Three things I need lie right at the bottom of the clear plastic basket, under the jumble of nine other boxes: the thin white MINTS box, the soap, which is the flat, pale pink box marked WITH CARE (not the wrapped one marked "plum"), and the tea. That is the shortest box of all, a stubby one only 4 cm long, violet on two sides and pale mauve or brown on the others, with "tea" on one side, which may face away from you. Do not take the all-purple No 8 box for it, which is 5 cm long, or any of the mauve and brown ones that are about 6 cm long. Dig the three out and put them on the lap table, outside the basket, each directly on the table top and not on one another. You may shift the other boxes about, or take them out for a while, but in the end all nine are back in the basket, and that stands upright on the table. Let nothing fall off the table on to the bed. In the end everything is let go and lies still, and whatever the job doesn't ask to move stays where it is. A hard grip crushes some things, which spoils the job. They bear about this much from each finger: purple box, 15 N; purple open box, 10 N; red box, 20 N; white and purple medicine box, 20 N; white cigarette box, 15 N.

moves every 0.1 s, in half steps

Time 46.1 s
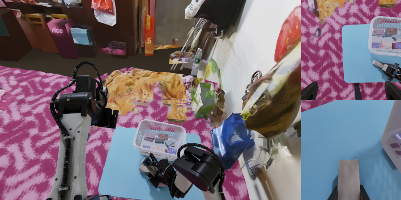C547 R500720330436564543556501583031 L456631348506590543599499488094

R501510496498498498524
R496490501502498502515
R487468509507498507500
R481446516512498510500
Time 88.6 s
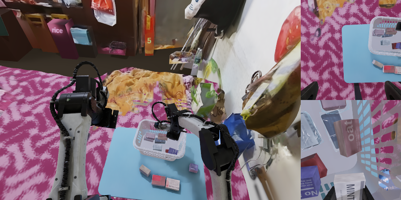C547 R537701375501598518533483593035 L456631348506590543599499488094

R435356407496518503500
R423386381490518502500
R421412369488520500500
R422440365488522500500
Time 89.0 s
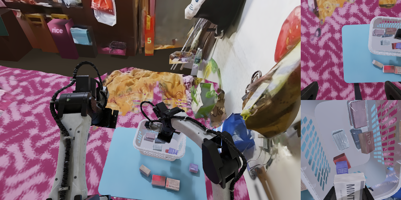C547 R522687361500599515538486591035 L456631348506590543599499488094

R424458362490522500500
R430480361492522500500
R437500358489522498500
R441524365491520496500
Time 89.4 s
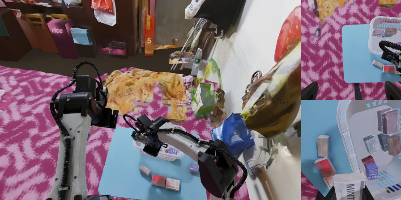C547 R507686341501599511544489589035 L456631348506590543599499488094

R441536377493520497500
R442554391496516499500
R441572406498514500500
R446600423498510500500
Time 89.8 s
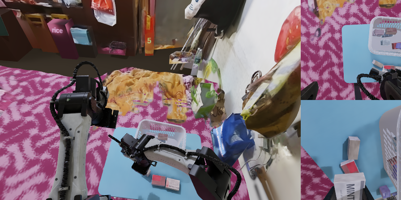C547 R496694325503600508548491587035 L456631348506590543599499488094

R450626434498508500500
R466630452
R473622467501502504500
R482592483503500505500
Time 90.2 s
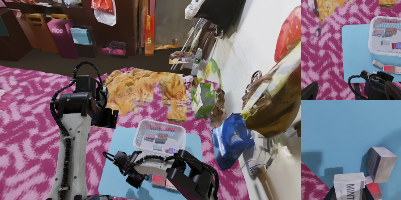C547 R491714318505600507550492586035 L456631348506590543599499488094

R488572490503500505500
R492540491
R498522488
R503510485
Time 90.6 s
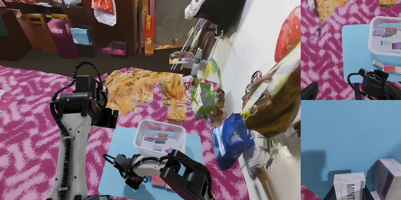C547 R489720319502600509551492586035 L456631348506590543599499488094

R509510482
R512510479
R512510479
R511506484
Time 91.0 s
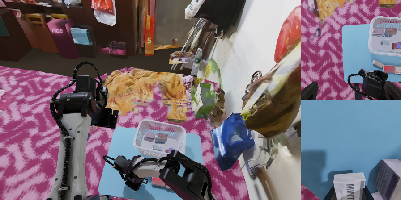C547 R489721317502600509550492586035 L456631348506590543599499488094

R506502491
R504498497
hold
R500496500
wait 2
R498496500
R498496500
R498496500
R498496500
R498496500
R505512497497500496500
R515528493495500493500
R515530493495500493500
R515530493495500493500
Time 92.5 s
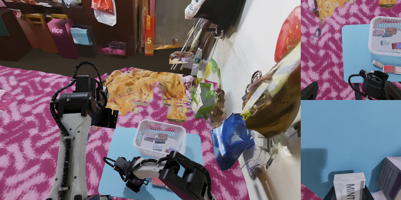C547 R490722316503600508550492586035 L456631348506590543599499488094

R513528493495500493500
R511524494497500495500
R511522494497500495526
R509520496497500495526
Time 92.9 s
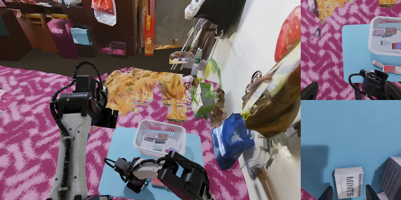C547 R491724316505600507550492586053 L456631348506590543599499488094

R500500500500500500514
R489480506503500505500
R480460510506500511500
R474448513507500515500
R444402527513496526500
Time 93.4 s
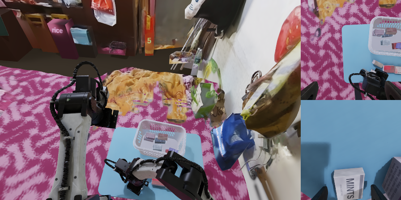C547 R491725316506600507550492586060 L456631348506590543599499488094

R416358541518492537500
R419336563525492554500
R434332578529492564500
R488382582527498564481
